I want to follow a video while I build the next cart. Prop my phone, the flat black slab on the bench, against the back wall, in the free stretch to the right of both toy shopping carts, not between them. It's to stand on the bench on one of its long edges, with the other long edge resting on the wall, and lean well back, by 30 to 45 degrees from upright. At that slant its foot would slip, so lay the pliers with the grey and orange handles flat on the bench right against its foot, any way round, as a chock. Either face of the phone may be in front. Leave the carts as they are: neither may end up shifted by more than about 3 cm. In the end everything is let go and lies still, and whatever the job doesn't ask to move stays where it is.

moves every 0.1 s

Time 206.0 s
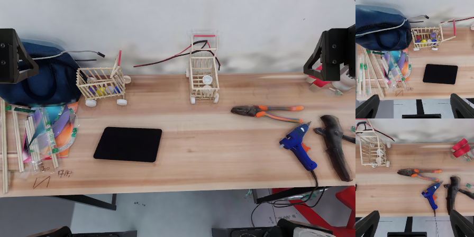C562 R568567309496589545600501506094 L433565303500587549600498503094

R500507503500495500500 L507513500499497500500
R500513505500490500500 L513527500499495500500
R499518508500485500500 L518537500498492500500
R499510509502487500500 L511521501502492501500
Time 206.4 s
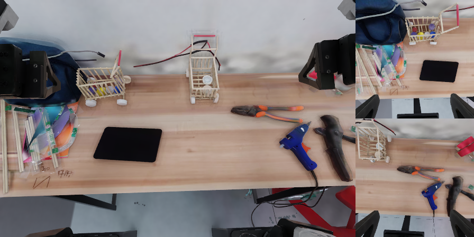C562 R568572309494591541599501513094 L438575302501591542600497503094

R499509511504485500500 L509516504504489501500
R498511513504483501500 L509520505505488501500
R499516513503482501500 L515530502503488501500
R498511511503485501500 L509520502503489501500
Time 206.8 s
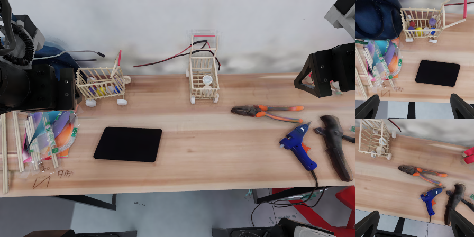C562 R568577311488591540597501526094 L443585301498591541600498509094

R497511512503484501500 L508518505504488501500
R497511512504483501500 L509521506504487501500
R498516512503481502500 L514531503503487501500
R497512510503486502500 L509521503503489501500
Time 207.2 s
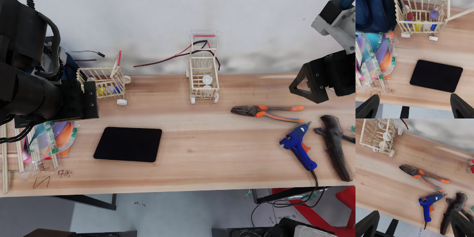C562 R568582314482591537592502539094 L448595302494592539599499516094

R497511510503485502495 L508519505504488501500
R497512511503483502495 L509521506504487501500
R498516512503481502500 L514532504502487501500
R497513509502486502500 L509525503502489501500
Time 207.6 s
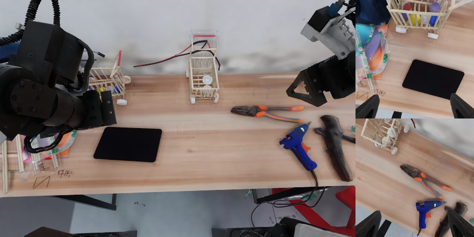C562 R568586316477591534586502552089 L453604302491592539597500523094

R496513508503485502500 L509526505502488501500
R496512509503484502500 L510528506502488501500
R497517510502481502500 L514536504500487501500
R498514508502486503500 L509527503500489501500
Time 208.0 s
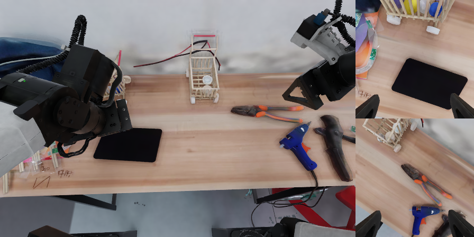C562 R568591318473591531577502563089 L458614302488593536595500530094

R497517508502483503500 L502513504502491501500
R497520510502479503500 L497501505504493501500
R497527512502474503495 L496500503503495502500
R497530513501472503495 L496501500501497502500
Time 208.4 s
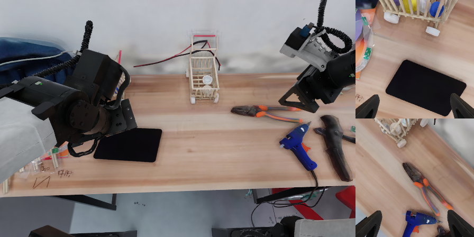C562 R568600321467591524564503577086 L459615304488592537594499534094

R497527513503471503500 L496501498500497502500
R496525513503471503500 L496502498500497502500
R497522514504471503500 L496502498500498502500
R498520516505471503500 L496502498500498503500
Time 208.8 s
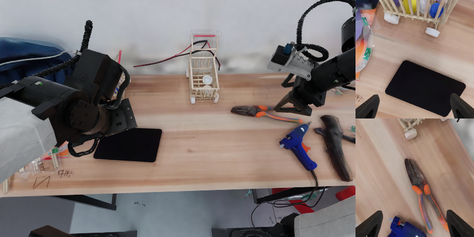C562 R568611324461591512541505591085 L459615304488592538594498535094

R497519514505472503500 L496502497500498503500
R496516512504475504500 L496502497500498503500
R495512509503478504500 L496502497500498502500
R494504505502484504500 L496502497500498502500
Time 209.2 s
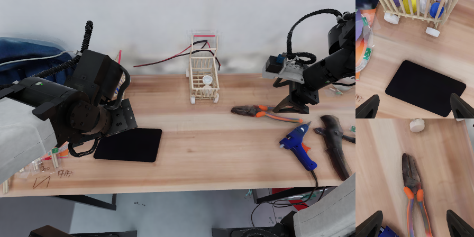C562 R569619328460591506520502598085 L459615304488592538594498535094

R493502502501487504495 L496501498500498502500
R492502500499489504495 L496501498500498502500
R492504500498489505500 L496501498500498502500
R492505499497490505500 L496501498500498502500
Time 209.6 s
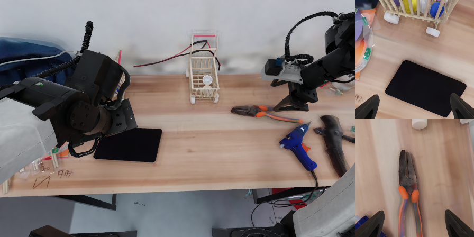C562 R570621331459591505510499599080 L459616304488592538594498535094

R491504497496490505500 L496501498500498502500
R490503496496490504500 L496501498500498502500
R489502495496491504500 L496501498500498502500
R489500492495493504500 L497500498
